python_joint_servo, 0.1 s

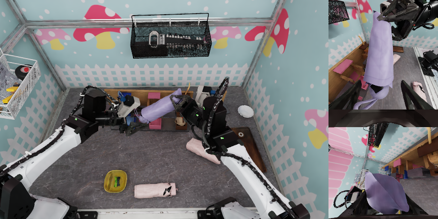R joints 21 64 57 -3 -17 63, 346 -117 331, 77 61 -18, 11 -41 -90, 56. L joints -27 83 68 -13 44 22, 314 13 275, 25 -91 -34, -97 -26 -1, 80. Camera -116 -70 882, 61 0 -79, -1 -100 0
right.servo_j([0.363, 1.116, 0.989, -0.050, -0.305, 1.107])
right.gripper.move(0.056)
left.servo_j([-0.472, 1.443, 1.182, -0.232, 0.769, 0.377])
left.gripper.move(0.080)

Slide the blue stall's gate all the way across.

right.gripper.move(0.017)
left.servo_j([-0.472, 1.443, 1.184, -0.236, 0.769, 0.376])
left.gripper.move(0.076)
